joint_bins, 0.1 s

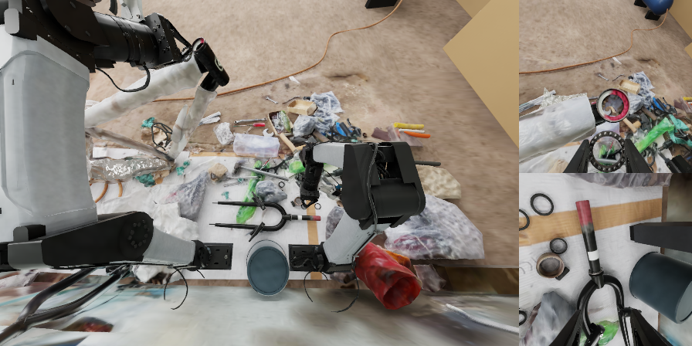R joints 4 118 62 -64 -1 104, 207 -189 174, -50 -3 -86, -85 18 49, 46. L joints 6 103 122 -55 24 -6, 482 190 583, 78 -32 -54, -17 -94 31, 34. Camera 94 1 799, 36 1 -93, 2 -100 -1

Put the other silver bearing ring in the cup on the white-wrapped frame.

128 128 128 128 128 128 123 128 128 128 128 128 128 83
